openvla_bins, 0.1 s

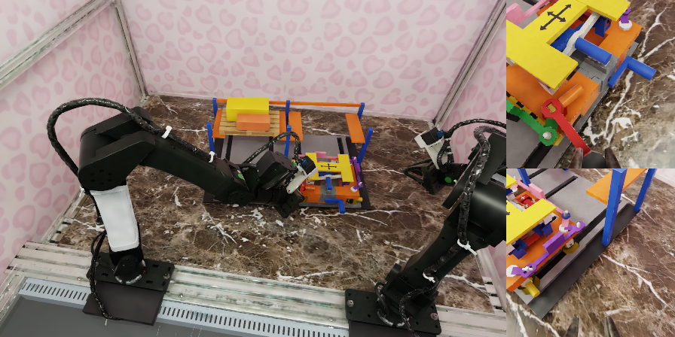R 415 4 821, -50 -9 86, 79 -45 42, 19. L 119 74 817, 66 15 73, 51 63 -59, 17. Camera 746, 0 -67 -74

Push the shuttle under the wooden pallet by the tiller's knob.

128 128 128 128 128 128 51 128 128 128 128 128 128 32
